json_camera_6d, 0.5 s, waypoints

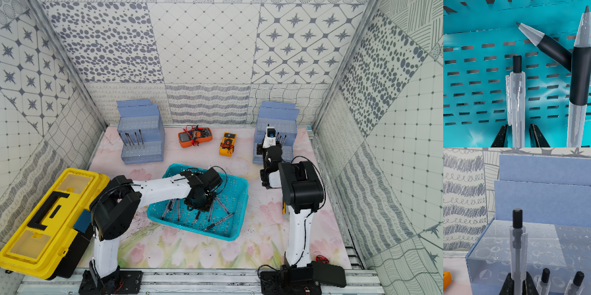R 209 -55 1010, 5 -77 63, 100 1 -7, 8. L -83 244 920, 4 50 87, 94 27 -20, 22. Camera 888, 1 -63 -78
{"right": {"position": [0.209, -0.055, 1.010], "rotation": [-0.047, -0.632, -0.773, 0.998, 0.009, -0.068], "gripper": 0.008}, "left": {"position": [-0.083, 0.244, 0.920], "rotation": [0.331, -0.825, 0.458, 0.943, 0.269, -0.197], "gripper": 0.022}}

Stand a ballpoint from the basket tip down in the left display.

{"right": {"position": [0.208, -0.034, 1.032], "rotation": [-0.049, -0.629, -0.776, 0.998, 0.009, -0.070], "gripper": 0.023}, "left": {"position": [-0.084, 0.233, 0.911], "rotation": [0.327, -0.830, 0.451, 0.944, 0.263, -0.199], "gripper": 0.000}}
